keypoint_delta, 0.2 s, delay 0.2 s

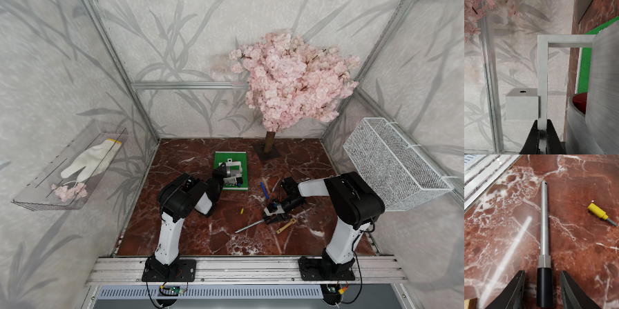R 163 783 256, -74 60 -31, -38 1 92, 36. L -46 681 495, 23 -1 97, 0 100 1, 8. Camera 797, 0 77 64, 100 0 0

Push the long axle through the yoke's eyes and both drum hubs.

R502501502498503507502502499 L500500500499492500500507500
